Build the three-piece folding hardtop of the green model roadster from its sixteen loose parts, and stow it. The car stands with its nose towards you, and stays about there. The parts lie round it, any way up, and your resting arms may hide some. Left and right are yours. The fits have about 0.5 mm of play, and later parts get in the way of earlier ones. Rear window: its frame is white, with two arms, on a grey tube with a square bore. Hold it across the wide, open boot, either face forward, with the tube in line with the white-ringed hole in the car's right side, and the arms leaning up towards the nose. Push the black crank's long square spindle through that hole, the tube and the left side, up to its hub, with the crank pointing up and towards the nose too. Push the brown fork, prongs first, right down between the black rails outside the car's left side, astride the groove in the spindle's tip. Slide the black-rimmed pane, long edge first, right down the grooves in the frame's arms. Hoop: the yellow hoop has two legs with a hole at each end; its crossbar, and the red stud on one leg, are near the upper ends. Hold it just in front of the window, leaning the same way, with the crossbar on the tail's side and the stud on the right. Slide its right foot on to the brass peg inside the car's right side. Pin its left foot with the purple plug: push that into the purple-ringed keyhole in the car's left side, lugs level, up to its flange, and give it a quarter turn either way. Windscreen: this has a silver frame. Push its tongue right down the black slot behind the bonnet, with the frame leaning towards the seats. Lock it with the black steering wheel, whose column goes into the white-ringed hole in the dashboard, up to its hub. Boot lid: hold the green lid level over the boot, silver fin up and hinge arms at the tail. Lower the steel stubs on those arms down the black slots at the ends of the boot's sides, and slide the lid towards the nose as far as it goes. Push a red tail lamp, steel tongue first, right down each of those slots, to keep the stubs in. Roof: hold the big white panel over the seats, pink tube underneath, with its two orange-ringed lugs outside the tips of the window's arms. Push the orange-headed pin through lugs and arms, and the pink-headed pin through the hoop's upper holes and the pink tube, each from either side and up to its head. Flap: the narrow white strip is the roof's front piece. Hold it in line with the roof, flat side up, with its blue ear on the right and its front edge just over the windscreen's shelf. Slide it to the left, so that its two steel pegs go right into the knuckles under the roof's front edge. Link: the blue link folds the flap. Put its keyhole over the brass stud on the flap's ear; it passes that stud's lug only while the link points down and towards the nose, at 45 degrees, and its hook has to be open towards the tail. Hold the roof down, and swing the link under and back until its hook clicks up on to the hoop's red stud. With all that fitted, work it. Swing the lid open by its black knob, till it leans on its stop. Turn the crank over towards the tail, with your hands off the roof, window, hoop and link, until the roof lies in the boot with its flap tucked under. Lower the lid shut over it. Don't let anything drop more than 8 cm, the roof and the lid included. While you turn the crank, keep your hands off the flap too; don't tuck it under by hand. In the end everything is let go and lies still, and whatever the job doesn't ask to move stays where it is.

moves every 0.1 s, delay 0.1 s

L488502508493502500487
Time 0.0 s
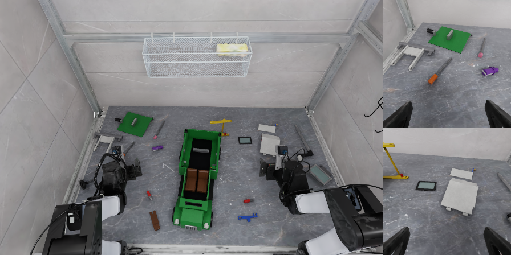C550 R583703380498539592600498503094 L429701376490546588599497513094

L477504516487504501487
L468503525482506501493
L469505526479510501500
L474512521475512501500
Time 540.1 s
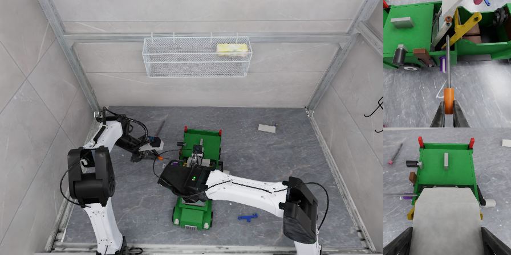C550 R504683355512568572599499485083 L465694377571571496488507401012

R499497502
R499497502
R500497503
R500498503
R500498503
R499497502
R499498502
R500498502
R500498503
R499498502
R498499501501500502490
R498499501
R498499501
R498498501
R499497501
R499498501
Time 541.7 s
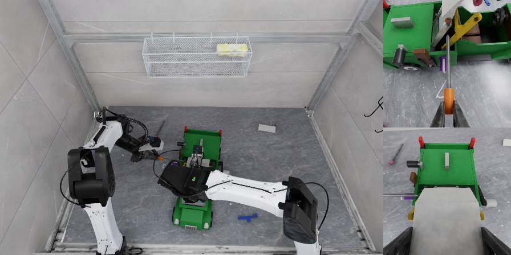C550 R504683355511568573599500485083 L465694377571571496488507401012

R499498501
R499497501
R499497501
R499497501
R499497501
R499497501
R499497501
R499497501
R499497501
R499498501
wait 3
R500502501
R500505501
R500507501
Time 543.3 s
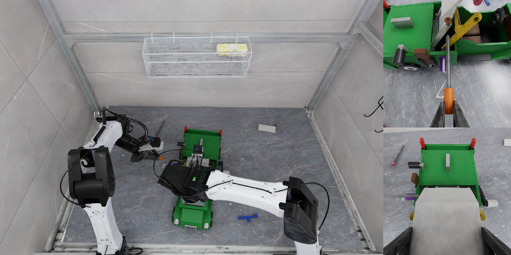C550 R503683355510568573599501485083 L465694377571571496488507401012

R501510501
R502511501
R502512500
R501511499
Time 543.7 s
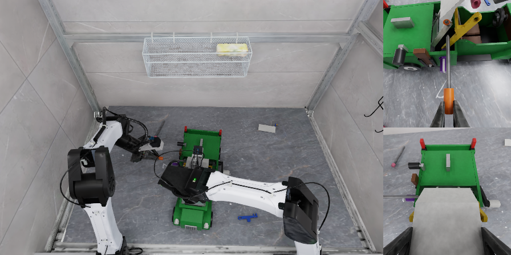C550 R503684356510566574599502484083 L465693377571571496488507401012

R501510499
R501509499
R501509499
R501509498
R501509498
R501509498
R501509498
R501509498
R501509498
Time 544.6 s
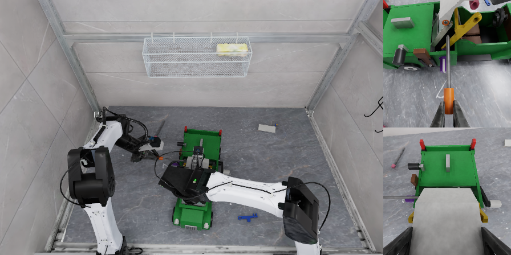C550 R503685356510566575599503484083 L465693377571571496488507401012

R500509498
R500508497497499499490
R500508497497499499490
R500508497497499499490
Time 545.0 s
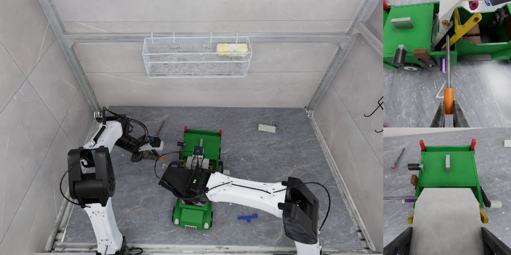C550 R503685356510565575599503484083 L465693377571571496488507401012

R500508497497499499490
R500508497497499499490
R500508497497499499490
R500507497497499499490
